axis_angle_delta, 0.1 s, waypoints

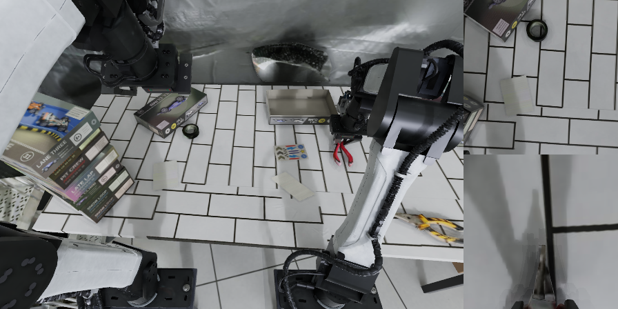R 407 -324 21, 13 -4 -99, -11 -99 2, 26. L 275 138 316, 48 0 -88, -1 -100 0, 94. Camera -83 -4 580, 62 2 -79, 1 -100 -2

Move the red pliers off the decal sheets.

right position: 0.2 0.3 0.2; rotation: 0.69 -0.59 0.42 2.1; gripper: 1.1
left position: 0.0 0.0 0.0
